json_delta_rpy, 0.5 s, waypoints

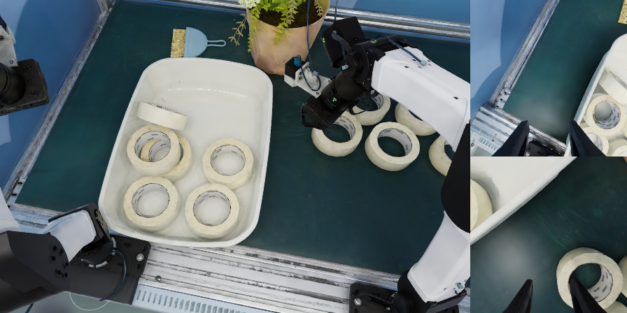R 345 -83 118, 16 28 -95, 85 -53 -2, 37. L 189 420 262, 43 23 -87, 49 -87 1, 42. Camera -117 -1 746, 47 9 -88, 19 -98 0

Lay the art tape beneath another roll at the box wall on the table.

{"right": {"position": {"x": -37.7, "y": 203.6, "z": 41.1}, "rotation": {"roll": 7.0, "pitch": -5.5, "yaw": 18.6}, "grip": 0.40}, "left": {"position": {"x": 0.0, "y": -0.1, "z": -0.1}, "rotation": {"roll": -0.1, "pitch": -0.1, "yaw": 0.0}}}
